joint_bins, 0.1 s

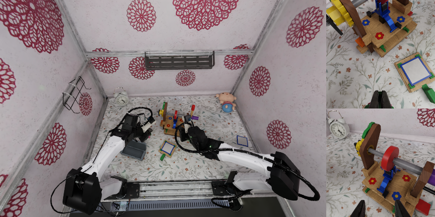R joints 51 73 42 5 26 18, 296 -48 208, 85 36 -39, 36 -93 -8, 34. L joints -18 71 48 -27 23 31, 294 140 173, 46 -56 -69, -82 -56 -9, 4. Camera -133 65 891, 64 -1 -77, -3 -100 -1

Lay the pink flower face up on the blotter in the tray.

131 138 129 144 128 128 84 129 128 127 136 131 120 0
